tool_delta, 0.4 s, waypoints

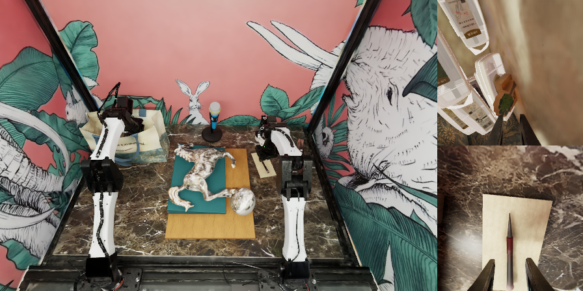R 225 859 629, -5 99 13, 95 1 30, 33. L -372 786 722, 7 90 44, 16 -44 88, 18. Camera 900, 0 77 64, 100 -1 0

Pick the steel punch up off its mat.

R502501520500501499499 L499499497500500500499
